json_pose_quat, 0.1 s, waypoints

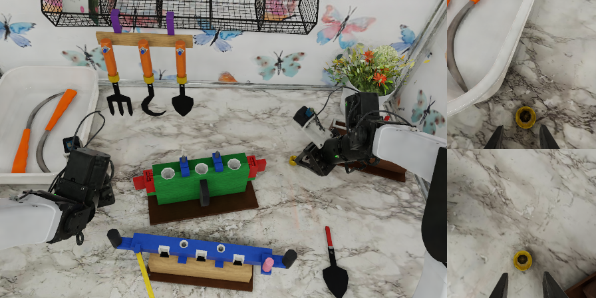R 465 -253 44, 41 41 -82, 71 -71 0, 36. L 389 239 34, 68 21 -71, 29 -96 -1, 36. Camera 1 -4 698, 59 -7 -80, -3 -100 6
{"right": {"position": [0.465, -0.253, 0.044], "rotation": [0.117, -0.881, -0.363, -0.278], "gripper": 0.036}, "left": {"position": [0.389, 0.239, 0.034], "rotation": [0.058, -0.915, -0.132, -0.378], "gripper": 0.036}}

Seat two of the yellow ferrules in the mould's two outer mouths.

{"right": {"position": [0.473, -0.245, 0.028], "rotation": [0.118, -0.879, -0.372, -0.274]}, "left": {"position": [0.400, 0.236, 0.026], "rotation": [0.046, -0.917, -0.120, -0.376]}}
